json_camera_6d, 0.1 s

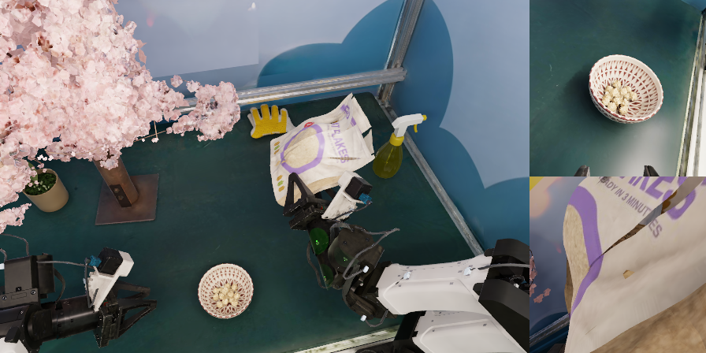R 81 11 728, -24 -83 51, 76 16 63, 67. L -212 219 672, 78 -2 63, 58 41 -70, 34. Camera 807, 1 -60 -80
{"right": {"position": [0.081, 0.011, 0.728], "rotation": [0.603, -0.537, -0.589, 0.759, 0.161, 0.630], "gripper": 0.067}, "left": {"position": [-0.212, 0.219, 0.672], "rotation": [0.245, -0.912, -0.329, 0.580, 0.410, -0.704], "gripper": 0.034}}

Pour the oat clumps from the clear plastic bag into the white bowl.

{"right": {"position": [0.086, 0.029, 0.735], "rotation": [0.416, -0.616, -0.669, 0.883, 0.100, 0.458], "gripper": 0.025}, "left": {"position": [-0.213, 0.219, 0.672], "rotation": [0.246, -0.911, -0.331, 0.579, 0.412, -0.703], "gripper": 0.034}}
